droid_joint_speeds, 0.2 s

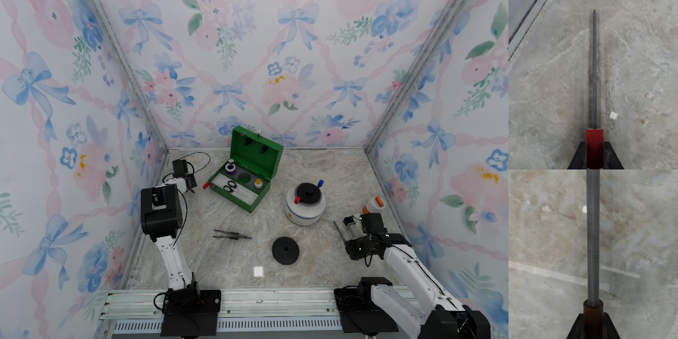R joints -2 55 26 -48 -4 -15, 168 -295 48, 23 7 -97, 25 -97 -1, 15. L joints 10 121 75 -6 -8 -10, 504 421 27, 57 24 -79, 39 -92 1, 15. Camera -94 95 902, 61 -2 -79, -1 -100 1

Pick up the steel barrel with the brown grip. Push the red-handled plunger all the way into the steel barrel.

[0.28, 0.12, 0.40, 0.65, -0.10, 1.10, 0.89, -0.15, -0.60, -0.13, -0.64, 0.62, 0.33, 0.89]
